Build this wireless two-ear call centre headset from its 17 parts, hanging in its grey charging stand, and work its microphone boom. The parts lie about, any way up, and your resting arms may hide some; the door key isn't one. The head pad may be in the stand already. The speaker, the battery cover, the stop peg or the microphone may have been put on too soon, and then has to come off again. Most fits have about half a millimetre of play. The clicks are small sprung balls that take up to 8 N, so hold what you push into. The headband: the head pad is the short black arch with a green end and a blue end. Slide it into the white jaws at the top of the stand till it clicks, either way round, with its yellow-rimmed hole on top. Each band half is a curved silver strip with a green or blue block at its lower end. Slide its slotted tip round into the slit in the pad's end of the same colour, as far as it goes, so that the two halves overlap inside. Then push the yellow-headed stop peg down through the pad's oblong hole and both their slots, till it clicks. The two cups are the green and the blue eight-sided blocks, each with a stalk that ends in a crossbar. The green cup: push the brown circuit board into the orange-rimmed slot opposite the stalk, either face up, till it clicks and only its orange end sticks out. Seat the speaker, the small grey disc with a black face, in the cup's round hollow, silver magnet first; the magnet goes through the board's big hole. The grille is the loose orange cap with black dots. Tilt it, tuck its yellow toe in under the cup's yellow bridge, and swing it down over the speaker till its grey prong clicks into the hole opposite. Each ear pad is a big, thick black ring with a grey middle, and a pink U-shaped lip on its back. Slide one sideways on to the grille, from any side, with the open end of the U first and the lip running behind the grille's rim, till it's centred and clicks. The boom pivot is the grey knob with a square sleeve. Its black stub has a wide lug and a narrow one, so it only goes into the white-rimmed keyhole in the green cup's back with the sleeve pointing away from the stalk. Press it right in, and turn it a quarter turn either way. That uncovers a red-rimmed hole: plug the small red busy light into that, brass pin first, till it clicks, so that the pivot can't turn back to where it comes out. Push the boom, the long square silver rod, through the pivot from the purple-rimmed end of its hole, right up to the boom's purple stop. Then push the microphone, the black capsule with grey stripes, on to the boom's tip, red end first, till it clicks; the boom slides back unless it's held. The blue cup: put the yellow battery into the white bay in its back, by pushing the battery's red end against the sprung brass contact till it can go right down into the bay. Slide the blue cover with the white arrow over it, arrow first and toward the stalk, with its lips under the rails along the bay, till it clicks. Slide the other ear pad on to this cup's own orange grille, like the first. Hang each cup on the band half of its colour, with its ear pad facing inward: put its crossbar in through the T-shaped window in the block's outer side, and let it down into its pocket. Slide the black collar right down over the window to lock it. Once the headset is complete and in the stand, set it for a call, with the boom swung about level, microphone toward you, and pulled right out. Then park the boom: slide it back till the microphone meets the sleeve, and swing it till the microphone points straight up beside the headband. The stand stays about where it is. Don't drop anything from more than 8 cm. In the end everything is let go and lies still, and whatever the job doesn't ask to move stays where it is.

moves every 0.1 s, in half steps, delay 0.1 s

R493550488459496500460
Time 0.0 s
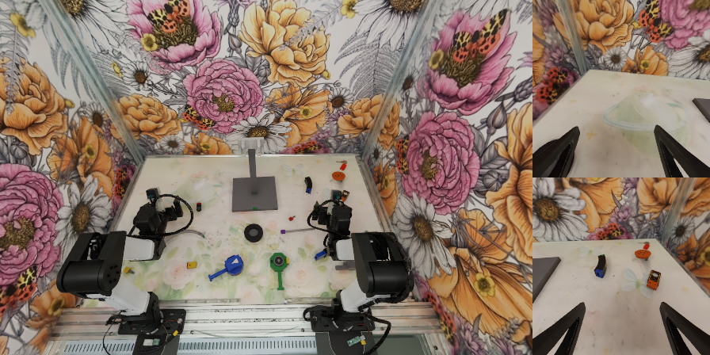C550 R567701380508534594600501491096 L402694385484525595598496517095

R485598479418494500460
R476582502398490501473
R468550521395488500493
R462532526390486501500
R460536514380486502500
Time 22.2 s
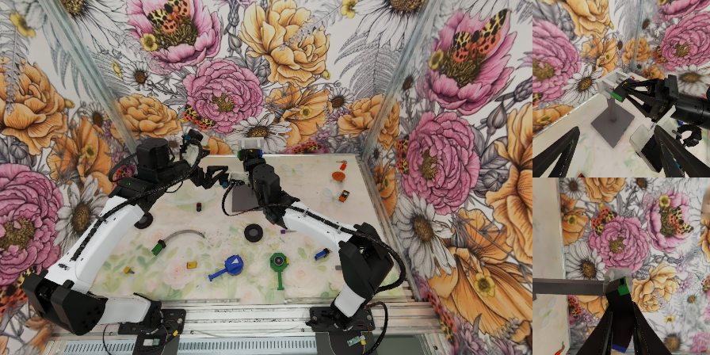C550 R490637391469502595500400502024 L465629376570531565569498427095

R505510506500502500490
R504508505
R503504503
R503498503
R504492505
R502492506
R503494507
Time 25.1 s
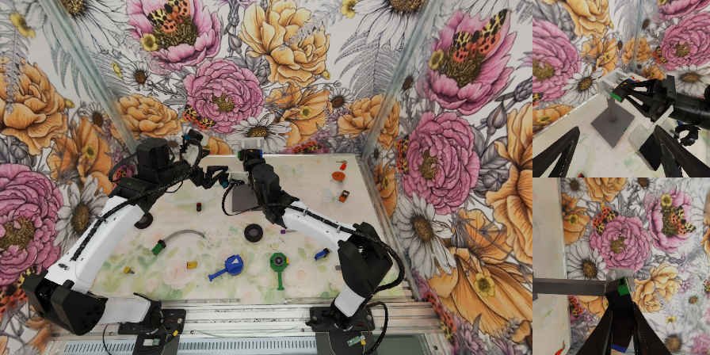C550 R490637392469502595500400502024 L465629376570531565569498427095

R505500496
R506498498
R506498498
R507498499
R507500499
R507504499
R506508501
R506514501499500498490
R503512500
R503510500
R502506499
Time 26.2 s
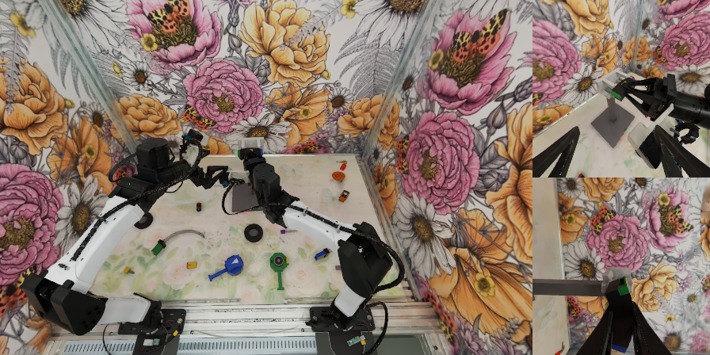C550 R490637392469501595500400502024 L465629376570531565569498427095

R502500499
R503498500
R504496499501500502490
R506502501
R506508501500500500490
R504508502
R503508503
R503508503
R502506506
R501506504
R502506506
R502506506
R501506504
R502506506
R502506506
R501506504
R501506504
R502498499501502502490
R502488490503502503490
R504490492
R502492490
R502494490
R502496490
R504498489
R504498489
R505504491501500502490
R505508491500502500490
R504508492
R501510492
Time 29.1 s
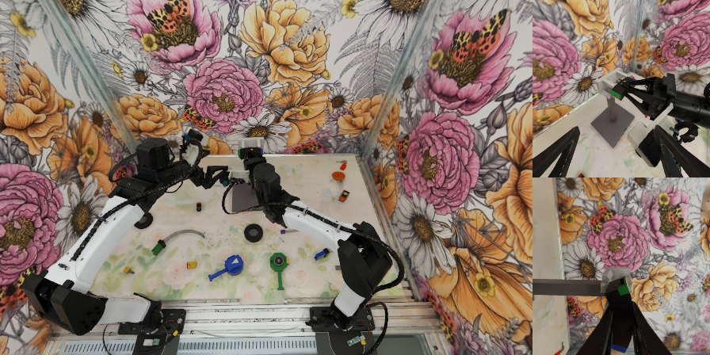C550 R490637392469501595501400501024 L465629376570531565569498427095

R502506493
R503502495
R503500495
R506498495
R505502496
R505506496
R502512496
R501518494499500498490
R499516496
R499514496496500498490
R499508496
R499500496499500498490
R500498497
R503496497500500500490
R503502497
R504508499
R504510499
R503510500
R503510503499500498490
R503510503
R502508506
R501508504
R501508504
R501508504
R502508506
R501508504
R501508504
R501508504
R501508504
R502494493501502502490
R503482482504502502490
R504484476
R503486472
R507488477
R505490478
R506490479503500500490
R508490481
R506492482
R506492482
R506492482
R506494482
R505496483500500500490
R505496483
R505496483
R505496483
R505496483
R505496483
R506494485
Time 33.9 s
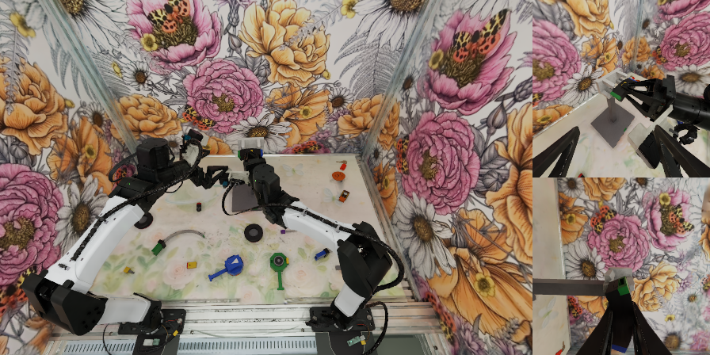C550 R490638392469502595500400502024 L465629376570531565569498427095

R504492486
R504492492
R503498497
R501504502
R501506502
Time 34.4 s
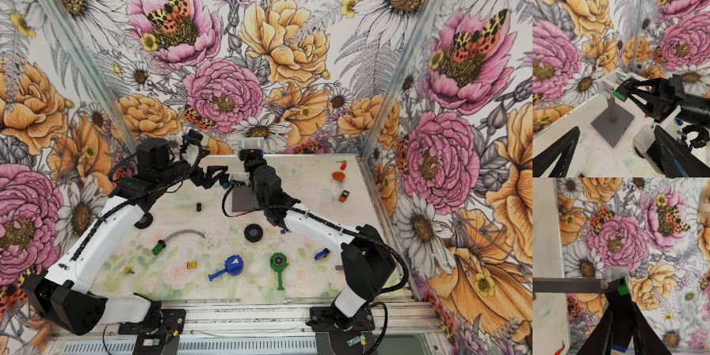C550 R490636390469500595501400501024 L465629376570531565569498427095

R501506502
R500504500
hold
R500504503
R500504503
R501506504
R504508505
R502508506
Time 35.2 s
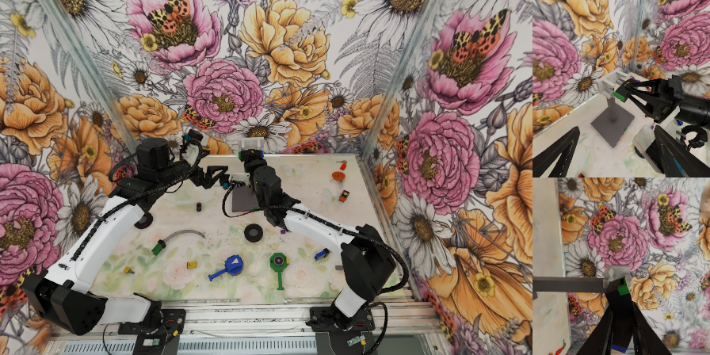C550 R491638390469501595500400502024 L465629376570531565569498427095

R501504504
hold
hold
hold
R500498503
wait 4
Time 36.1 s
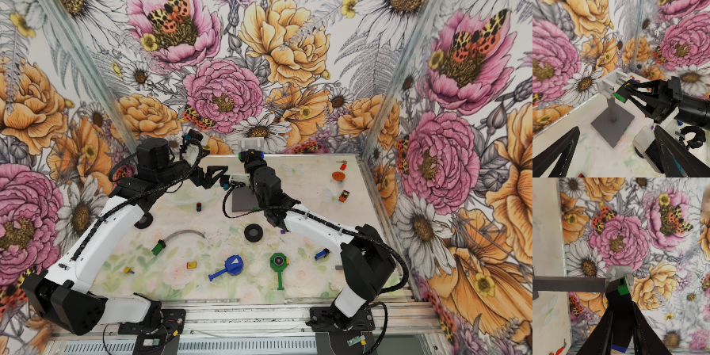C550 R491638390469501595501400501024 L465629376570531565569498427095

hold
R498504501
R500504503
R500504503
R500504503
R500504503
R500504503
hold
R500504503
R500504503
hold
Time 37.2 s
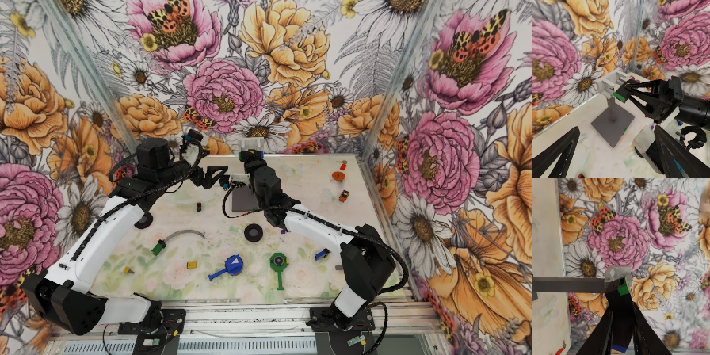C550 R490638390469501595501400501024 L465629376570531565569498427095

hold
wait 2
R500498503497502500490
R501498504
R499496506
R498492507
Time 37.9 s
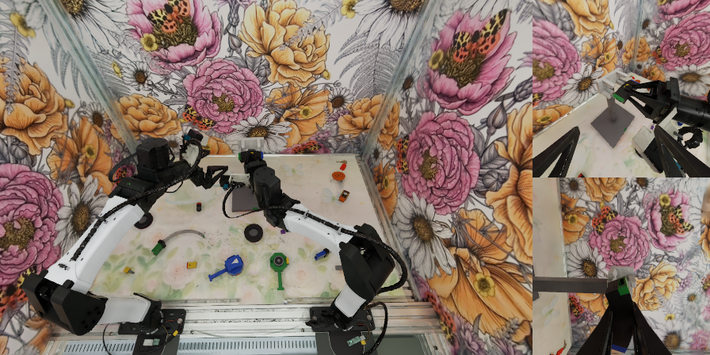C550 R490639390469502595500400502024 L465629376570531565569498427095

R499490506
R499492506
R498492504
R497492503
R497486503
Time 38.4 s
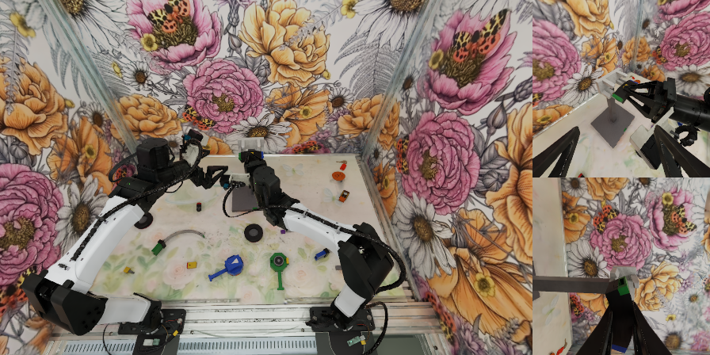C550 R490640391470503595499400503024 L465629376570531565569498427095

R497480503
R498478501
R500480503503500503490
R500488503
R500494503
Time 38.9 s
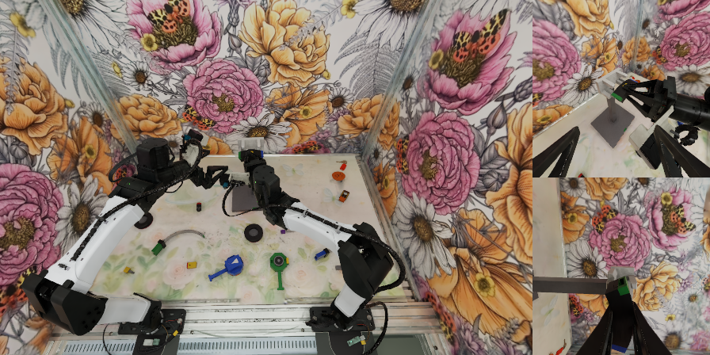C550 R490639391470502595500400502024 L465629376570531565569498427095

R500496503
R498500504
R497496503498500501490
R497496503
R497490503
R497484503501500502490
R497484505
R498486507
R498488507
R498490510
R499490508
R499490508
R500490510
R500490510
R500490510
R500490510
R499490508
R499490508
R501492504
R503494500498502501490
R502492499
R502490496
R501490494
R501490494500500503490
R501490494
R499490493
R499490493
R499490493
R501490494
R503490495
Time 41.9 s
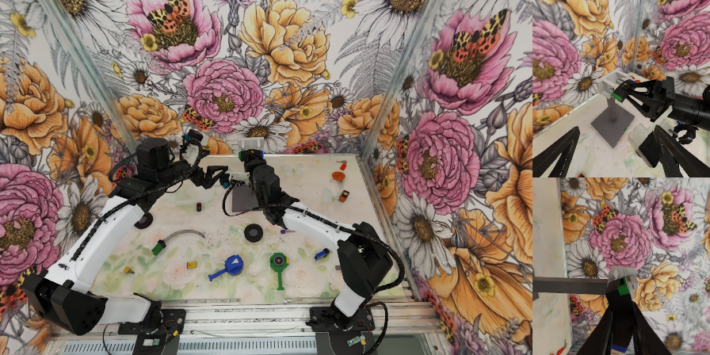C550 R490639392470503595500400503024 L465629376570531565569498427095

R505490496
R505488496
R503486497
R502486496
R500488497
